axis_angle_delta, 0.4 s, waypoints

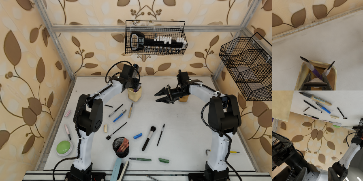R 398 -67 171, -5 94 -33, -96 -14 -24, 32. L 542 66 157, 69 -29 -67, -40 -92 -1, 17. Camera -141 44 857, 66 1 -75, 1 -100 -1

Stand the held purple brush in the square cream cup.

right position: 0.0 0.0 0.0; rotation: 0.19 -0.98 0.00 0.1; gripper: 3.3
left position: -0.1 -0.5 -4.1; rotation: 0.36 0.92 -0.15 3.3; gripper: 0.0
